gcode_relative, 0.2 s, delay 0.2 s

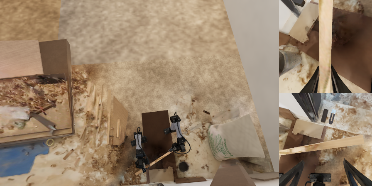R 277 -277 318, 49 1 -87, -1 -100 -1, 92. L 244 119 151, 26 -53 -81, -96 -22 -16, 25. Camera 186 -283 2440, -31 11 -94, 33 94 0

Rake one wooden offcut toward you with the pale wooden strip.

T2 G91 G1 X6.0 Y-50.9 Z-13.8 A2.0 B2.5 C-3.4 S0.0
